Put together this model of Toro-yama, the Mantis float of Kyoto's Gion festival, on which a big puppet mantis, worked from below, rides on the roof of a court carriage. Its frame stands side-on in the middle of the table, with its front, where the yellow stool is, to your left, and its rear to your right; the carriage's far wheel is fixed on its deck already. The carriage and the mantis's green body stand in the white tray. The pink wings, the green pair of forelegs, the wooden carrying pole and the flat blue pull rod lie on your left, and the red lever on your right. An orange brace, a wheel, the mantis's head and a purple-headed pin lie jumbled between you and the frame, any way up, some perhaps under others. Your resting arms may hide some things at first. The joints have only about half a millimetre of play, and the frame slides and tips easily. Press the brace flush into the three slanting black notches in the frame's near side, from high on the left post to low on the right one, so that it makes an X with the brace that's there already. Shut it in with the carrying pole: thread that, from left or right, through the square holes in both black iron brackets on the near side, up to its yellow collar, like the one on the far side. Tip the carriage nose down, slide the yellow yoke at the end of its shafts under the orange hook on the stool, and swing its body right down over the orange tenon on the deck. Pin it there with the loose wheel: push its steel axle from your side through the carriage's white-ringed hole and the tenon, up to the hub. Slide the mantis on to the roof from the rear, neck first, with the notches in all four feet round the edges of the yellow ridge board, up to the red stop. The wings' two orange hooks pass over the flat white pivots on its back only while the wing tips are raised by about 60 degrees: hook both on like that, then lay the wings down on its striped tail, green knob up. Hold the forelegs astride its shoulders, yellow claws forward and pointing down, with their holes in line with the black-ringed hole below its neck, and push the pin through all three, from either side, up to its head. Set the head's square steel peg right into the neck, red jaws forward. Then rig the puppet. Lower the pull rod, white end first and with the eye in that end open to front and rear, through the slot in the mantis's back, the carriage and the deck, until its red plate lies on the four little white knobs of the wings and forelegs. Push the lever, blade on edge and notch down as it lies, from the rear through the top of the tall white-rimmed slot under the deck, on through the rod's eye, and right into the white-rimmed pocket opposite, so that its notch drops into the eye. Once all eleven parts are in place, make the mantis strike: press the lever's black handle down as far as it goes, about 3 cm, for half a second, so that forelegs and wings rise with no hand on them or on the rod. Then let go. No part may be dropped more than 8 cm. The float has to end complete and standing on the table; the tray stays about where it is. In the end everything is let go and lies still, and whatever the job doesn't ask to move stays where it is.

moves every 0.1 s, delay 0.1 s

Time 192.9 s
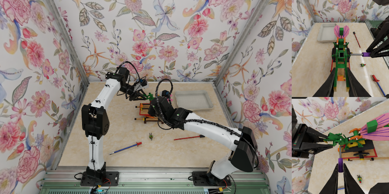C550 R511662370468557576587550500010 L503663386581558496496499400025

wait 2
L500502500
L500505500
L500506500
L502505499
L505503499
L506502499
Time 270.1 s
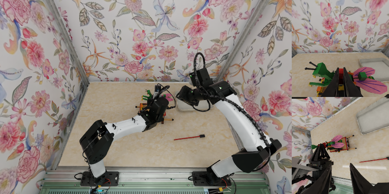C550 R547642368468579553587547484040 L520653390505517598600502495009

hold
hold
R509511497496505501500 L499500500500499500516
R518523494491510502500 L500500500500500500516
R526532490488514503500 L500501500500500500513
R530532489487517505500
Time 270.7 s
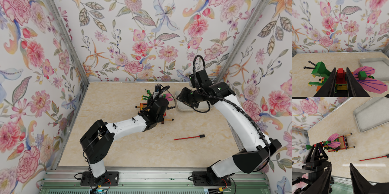C550 R550648367470582549586545477040 L520654390505517598600502495023

R524521490491514505500
R522520491491515505500 L500498500
R522522491491515505500 L500497500
R520521491491514505500 L500498500
R522524490490514505500 L500496490
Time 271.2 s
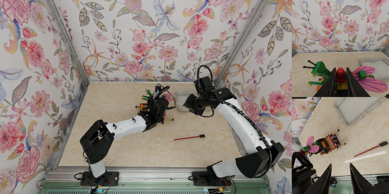C550 R560660363476588540578542454040 L520654390505517598600502494023

R523525490490515505500 L500495480
R521522490491513504500 L499494477
R522524490490514504500 L493489469501500502500
R522525490490515505500 L486485464501500504500
R520523490491513504500 L483486467501499505500
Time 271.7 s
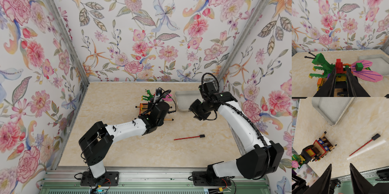C550 R569671360479593531567537435040 L520656384506519598600504493023

R520524489490513504500 L476490467501499511516
R520523489490513504500 L471497467500499516516
R520524489490513504500 L469502468499499519509
R522528488488514503500 L474504474500500520500
R523531488487515504500 L479507480500501522500
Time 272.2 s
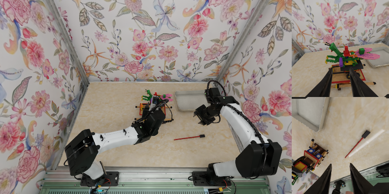C550 R578680356480595523553530421040 L513657372506520598598516491039

R520529489488513503500 L484508485500501520500
R521532488487514504500 L488510491500501521500
R521533488486514504500 L491509495501502521500
R520529489487513504500 L492507496501501519500
R521531487486513504500 L494509498502502519500
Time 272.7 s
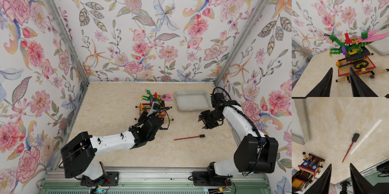C550 R587691353480597513536520409040 L508665368504523597591539487039

R521532486486514504500 L496511500502502520500
R518529486487513503500 L497512500501502519500
R517528486487512503500 L498517500500502522500
R515526487487511503500 L497518501501503523500
R511519489490508503500 L495522501501503526500
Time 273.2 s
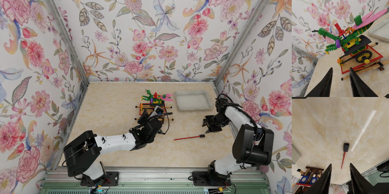C550 R595702350477597504520509402040 L507672368503525597579559482039

R505512489492505502500 L494524501500504528500
R499505491495502502500 L493521501500504528500
R498503491496502501500 L493519501501504527500
R498503491496502501500 L492520501500505527500
R498503490495502501500 L492521501500505527500
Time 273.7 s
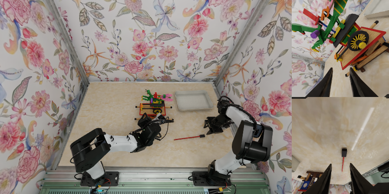C550 R598705350476597501516505401040 L505684367501527596553581476039

R498502492496501501500 L492520500500505527500
R498501493496501501500 L493517500500505525500
R498501494497501501500 L495511500501504519500
R499501494 L495507500501504516500
R499500496 L496505500501503514500
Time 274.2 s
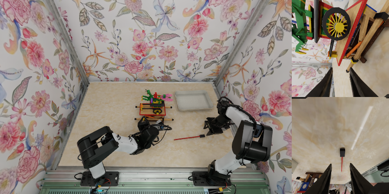C550 R597705348476597499514503401040 L501694367498529596525593472039

L496506500500503513500
L496507500500503512500
L496505500500502510500
L497505500500502509500
L498504500500502509500
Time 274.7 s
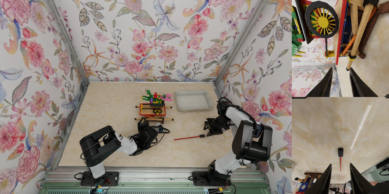C550 R597706347475597498514501401040 L499697366497530596510595471039

L497505499500502509500
L497504500500502507500
L498501500500501504500
hold
L500498501
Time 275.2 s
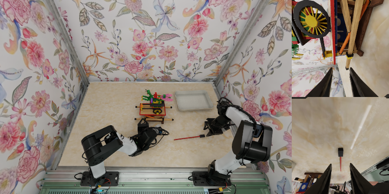C550 R597706347475597498514501401040 L498699366497530595502595470039

L500498501
L500498501
hold
hold
hold
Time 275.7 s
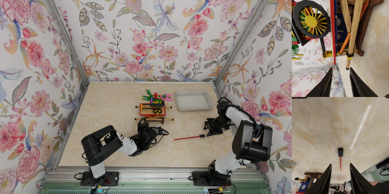C550 R597706347475597498514501401040 L498699366497530595501595470039

R498509501
R496517500501500501500
R494522499
R494523500
R495520503
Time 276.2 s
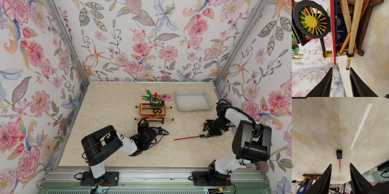C550 R596709346474597497513501401040 L498699366497530595501595470039

R496517505
R496513505
R495512504
R494512502
R494514501
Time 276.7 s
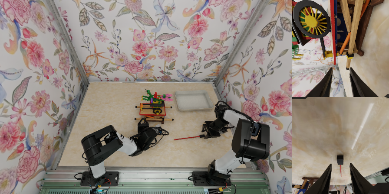C550 R596713347475597499512502401040 L498699366497530595501595470039

R494514500
R495512501
R496508501
R496506501
R496506501
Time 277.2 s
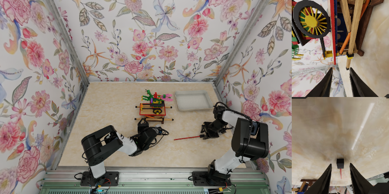C550 R595716347475597499512502401040 L498699366497530595501595470039

R496505500
R496505499
R497504499
R498503500
hold
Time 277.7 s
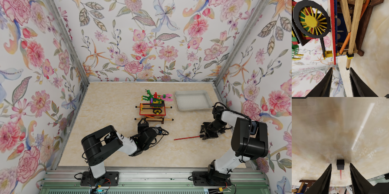C550 R594717347475597499513502401040 L498699366497530595501595470039

hold
hold
hold
R500500500500500501467
R500500500500500501467
R500500500500500501484
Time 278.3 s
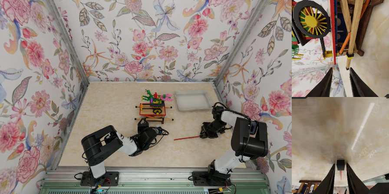C550 R594717347474597499513502401019 L498699366497530595501595470039

R501500500500499500494
R501500500500500500494
R501500500500500500494
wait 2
R501486502
R501472503
R501455513500501500490
R500442521501502500490
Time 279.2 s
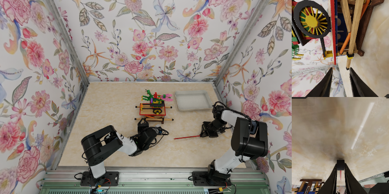C550 R594714348474597498513502401014 L498699366497530595501595470039

R499443532500504500490
R496450536498505500490
R494467535495506501490
R493480532493507502490
R493486528493507501490
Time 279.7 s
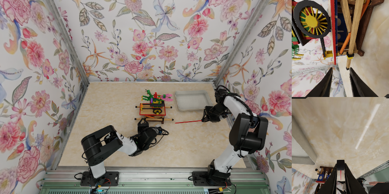C550 R595697367475597505510507401014 L498699366497530595501595470039

R493492530495507501490
R492496533496507501490
R492500530496506501490
R491508523497505501490
R491513514497504500490
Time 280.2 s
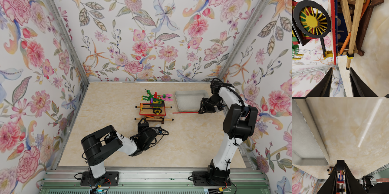C550 R594697382474596503503504400014 L498699366497530595501595470039

R491514509498504500490
R494509510500503500490
R492505508
R489502506
R487501504
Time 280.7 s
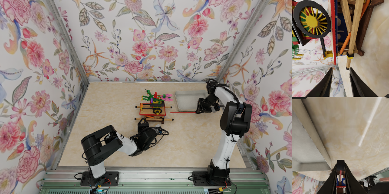C550 R591702385473596501501501400014 L498699366497530595501595470039

R489501502
R491501500
R492501500
R490501499
R489500499
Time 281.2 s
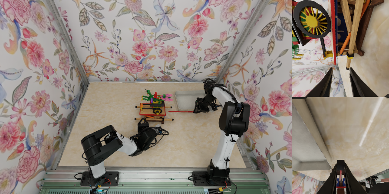C550 R588703386473596502501502400015 L498699366497530595501595470039

R491499499
R494498500
R497498500
R498498499
R498498499
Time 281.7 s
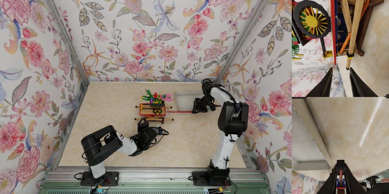C550 R585703386473596502501502400015 L498699366497530595501595470039

R498498499
R498498499
R499498499
R499498499
R500497500
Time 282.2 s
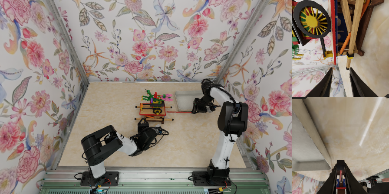C550 R585703385473596501500501400015 L498699366497530595501595470039

R501497500
R501497501
R501497501
R501497501
R500497501
R500497501
R500497501
R500497501
R500497501
R500497501
R500497501
R500497501
R500498500
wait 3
